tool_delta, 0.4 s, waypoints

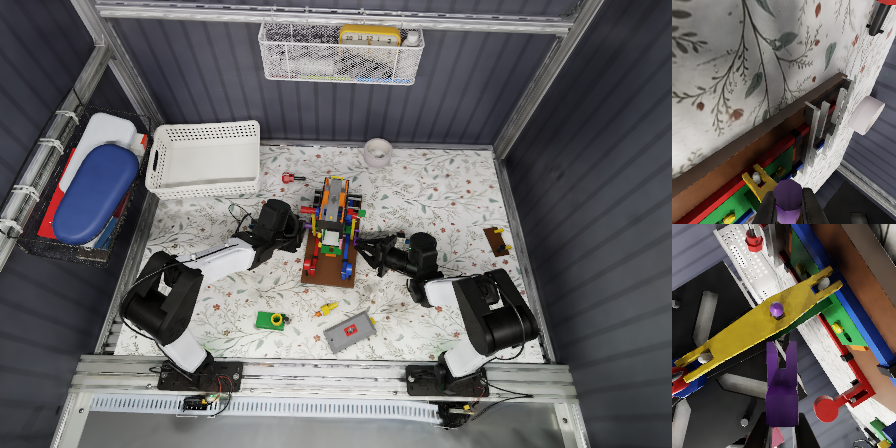R 79 878 420, -83 24 49, -6 85 -52, 15. L -82 905 493, 41 67 61, 8 -70 71, 16. Camera 981, 1 88 48, 100 -2 0

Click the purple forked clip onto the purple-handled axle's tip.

R504498505503502501485 L500500500500500500484
